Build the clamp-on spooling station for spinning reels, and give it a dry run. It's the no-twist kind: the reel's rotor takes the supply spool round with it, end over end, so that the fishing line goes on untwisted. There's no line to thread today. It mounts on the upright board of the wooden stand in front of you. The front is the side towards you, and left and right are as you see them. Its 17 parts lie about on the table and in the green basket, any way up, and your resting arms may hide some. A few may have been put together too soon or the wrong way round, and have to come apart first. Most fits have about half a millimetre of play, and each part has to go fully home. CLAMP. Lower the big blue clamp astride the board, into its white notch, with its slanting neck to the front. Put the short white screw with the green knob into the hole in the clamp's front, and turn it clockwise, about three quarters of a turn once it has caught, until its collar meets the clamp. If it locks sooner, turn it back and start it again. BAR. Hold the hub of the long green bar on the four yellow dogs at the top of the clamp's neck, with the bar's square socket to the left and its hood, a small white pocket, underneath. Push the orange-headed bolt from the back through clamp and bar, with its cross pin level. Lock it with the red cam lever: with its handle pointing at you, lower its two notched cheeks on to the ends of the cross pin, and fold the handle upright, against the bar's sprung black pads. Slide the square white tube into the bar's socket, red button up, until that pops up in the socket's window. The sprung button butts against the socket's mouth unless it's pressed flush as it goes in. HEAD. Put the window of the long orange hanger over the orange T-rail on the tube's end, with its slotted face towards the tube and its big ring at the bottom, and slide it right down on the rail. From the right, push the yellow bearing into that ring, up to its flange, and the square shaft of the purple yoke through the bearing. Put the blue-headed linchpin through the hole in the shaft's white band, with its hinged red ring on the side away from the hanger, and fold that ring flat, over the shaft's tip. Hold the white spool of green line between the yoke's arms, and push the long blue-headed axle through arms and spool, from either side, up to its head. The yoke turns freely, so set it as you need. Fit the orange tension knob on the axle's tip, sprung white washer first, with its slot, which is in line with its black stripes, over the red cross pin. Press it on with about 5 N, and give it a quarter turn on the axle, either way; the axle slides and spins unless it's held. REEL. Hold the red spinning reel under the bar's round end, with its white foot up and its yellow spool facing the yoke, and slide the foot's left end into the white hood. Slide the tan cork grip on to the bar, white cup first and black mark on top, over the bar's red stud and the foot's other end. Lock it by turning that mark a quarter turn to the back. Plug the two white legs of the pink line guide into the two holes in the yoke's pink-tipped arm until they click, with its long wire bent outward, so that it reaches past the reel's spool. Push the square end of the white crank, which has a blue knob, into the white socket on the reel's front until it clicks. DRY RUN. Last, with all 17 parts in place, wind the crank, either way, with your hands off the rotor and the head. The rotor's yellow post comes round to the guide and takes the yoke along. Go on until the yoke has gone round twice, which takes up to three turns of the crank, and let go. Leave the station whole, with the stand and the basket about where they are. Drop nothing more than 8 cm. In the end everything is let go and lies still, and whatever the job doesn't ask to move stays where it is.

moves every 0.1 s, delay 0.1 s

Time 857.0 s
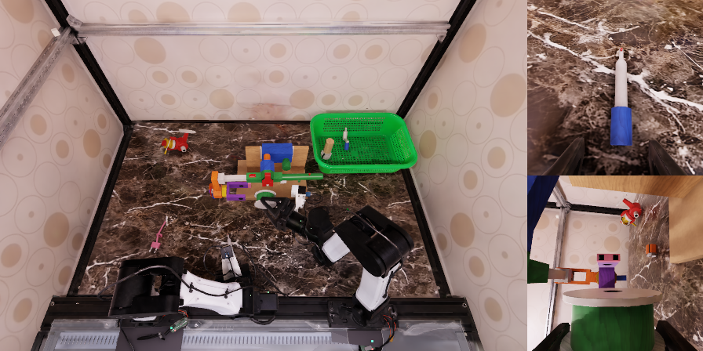C558 R495699350415504553507600503070 L470726310482567572597498526052

L500502510
L503501511503499499500
L503501509503499499500
L502500507503500500500
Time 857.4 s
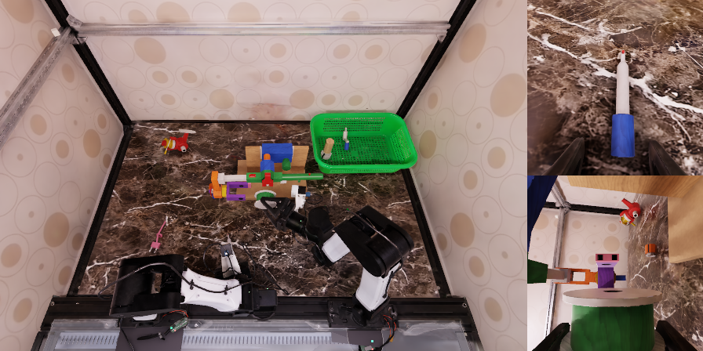C558 R495699350415505553507600503070 L470726311482567572596498526052

L501500506503500500500
L500500506503500501500
L499500506503499501500
L499499506503499501500
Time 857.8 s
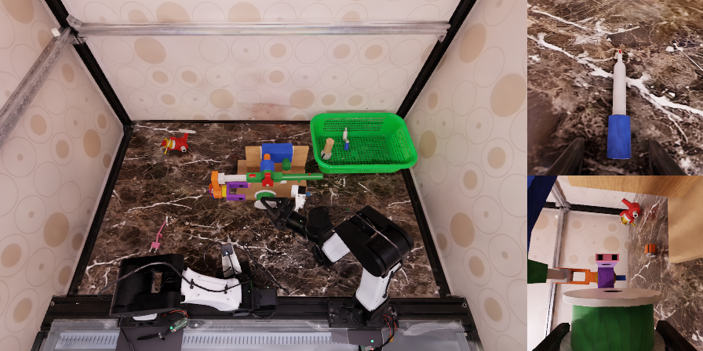C558 R495699350415505553507600503070 L471727312483567572596497526052

L499500505
L500501503
L500501502
hold
